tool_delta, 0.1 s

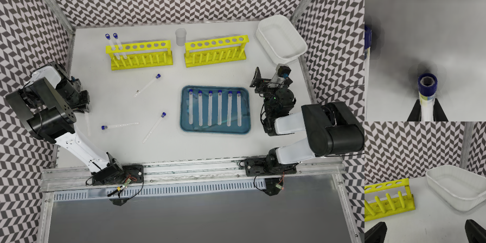R 348 696 427, 8 10 99, 99 7 -8, 92. L -426 819 306, 5 98 -17, 96 0 27, 15. Camera 836, 0 95 30, 100 0 0

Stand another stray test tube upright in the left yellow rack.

R500500500 L502512449501513501485
